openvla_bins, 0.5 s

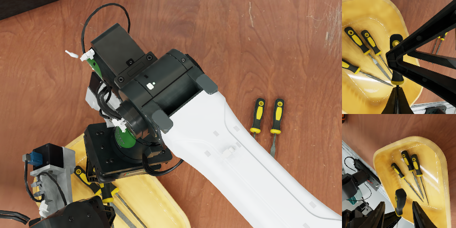R -90 81 635, -46 50 73, 81 -10 58, 41. L -88 138 627, 41 -10 91, 85 -33 -42, 3. Camera 756, 0 -28 -96

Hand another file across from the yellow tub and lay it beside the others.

128 128 128 128 128 128 116 128 128 128 128 128 128 0
